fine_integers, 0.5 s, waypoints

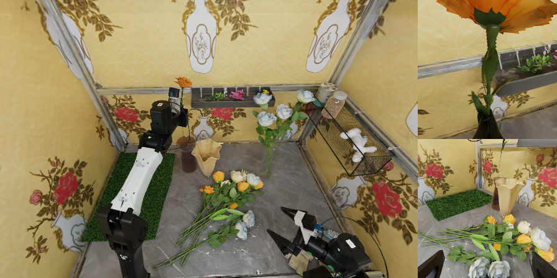R 161 -172 260, 68 72 -12, 73 -68 0, 94. L 569 158 431, 96 -25 -14, -26 -96 -6, 0. Camera -50 62 877, 70 -2 -72, -3 -100 0
16114,-17184,26035,-18554,-8064,-16485,9365,56944,15757,43097,22495,-3596,19790,33

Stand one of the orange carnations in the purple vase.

17570,-16636,25422,-19964,-6528,-15893,9429,58796,16911,36598,22362,-2933,19402,0
